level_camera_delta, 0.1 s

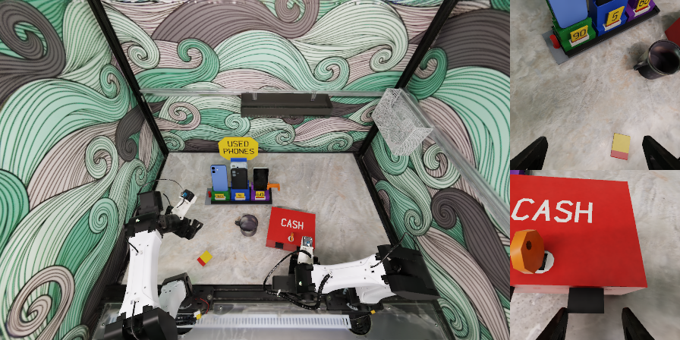R 189 817 255, 17 63 76, 98 -5 -18, 49. L -233 718 347, 34 80 49, 87 -7 -49, 89. Camera 894, 1 77 64, 100 -1 0

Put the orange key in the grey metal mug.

R514462486490502492501 L536502492479483503489
